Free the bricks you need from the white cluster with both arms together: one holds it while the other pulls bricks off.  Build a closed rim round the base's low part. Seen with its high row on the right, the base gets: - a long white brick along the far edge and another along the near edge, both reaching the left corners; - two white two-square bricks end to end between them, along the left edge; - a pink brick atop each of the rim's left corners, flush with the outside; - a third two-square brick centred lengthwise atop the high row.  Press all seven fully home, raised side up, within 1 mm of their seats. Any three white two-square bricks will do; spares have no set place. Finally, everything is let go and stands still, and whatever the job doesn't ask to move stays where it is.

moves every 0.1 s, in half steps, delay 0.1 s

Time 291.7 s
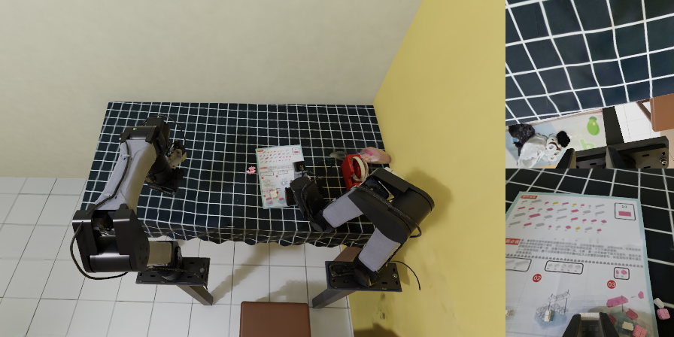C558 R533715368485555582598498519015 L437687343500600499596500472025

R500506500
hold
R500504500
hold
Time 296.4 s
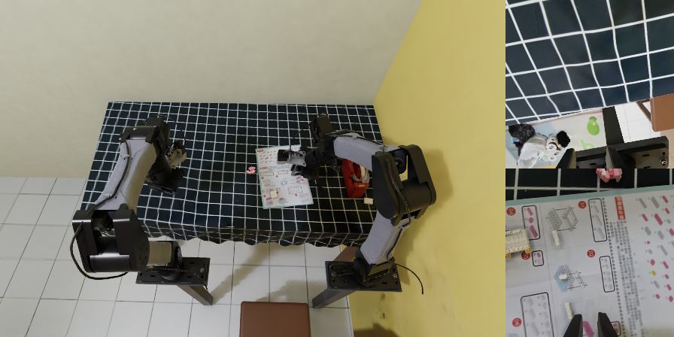C558 R532709372452587509501490600014 L437687343500600499596500472025

R501508456476458497500
R500502458478470499500
R498494464482480501500
R498488466484486503500
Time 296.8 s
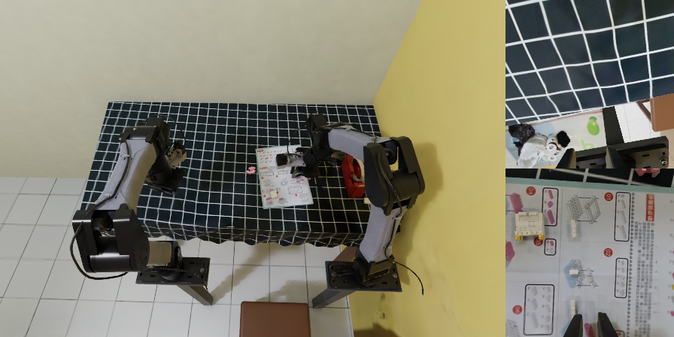C558 R532712371456590498484495599014 L437687343500600499596500472025

R498486472484490505500
R498486474484494505500
R496488474484494505500
R496490474484494505500
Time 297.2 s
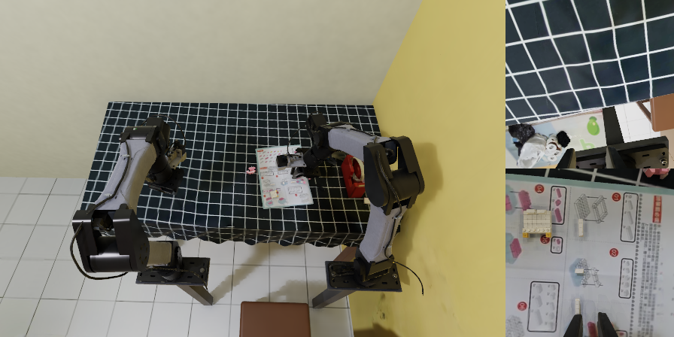C558 R533712370456590496482495598014 L437687343500600499596500472025

R496490474484494505500
R496488474484496505500
R496488474484496505500
R496488474484496505500
R496488474484496505500
R496488474484496505500
R496488474484496505500
